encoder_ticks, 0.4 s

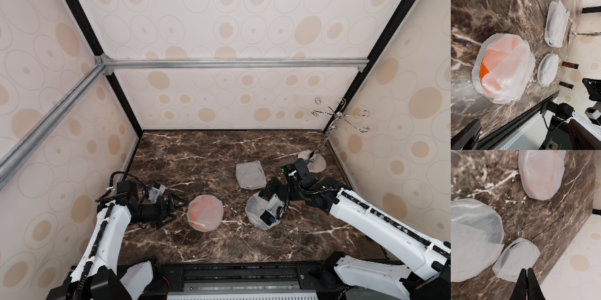R joints 35 71 56 -39 -15 -110, 240 -80 173, 31 55 -78, 39 67 63, 0. L joints 18 64 40 -62 53 -5, 198 226 135, 28 -75 -60, 22 -56 80, 96. Camera -58 62 795, 64 -1 -77, -1 -100 1
2449,2856,2691,1600,1876,797,0,2254,2781,2509,1338,2652,1996,96

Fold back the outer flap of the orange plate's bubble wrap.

2449,2856,2691,1601,1876,797,0,2165,2783,2357,1634,2631,1813,96
